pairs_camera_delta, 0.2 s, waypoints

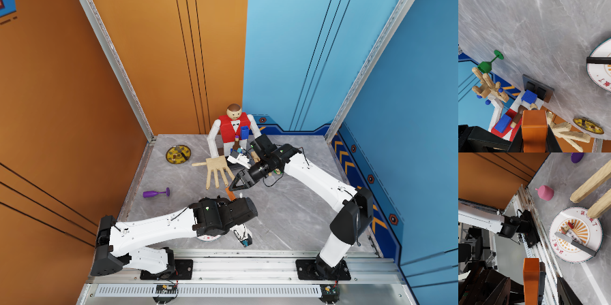R 17 130 706, -79 57 24, 30 2 95, 46. L 30 201 697, 28 2 96, -84 49 23, 18. Camera 885, -1 -64 -77

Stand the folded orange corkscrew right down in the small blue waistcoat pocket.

R: position x=-8 y=+8 z=+6 rotation rx=-0.8 ry=+0.7 rz=+0.0 grip=+1 | L: grip=-18
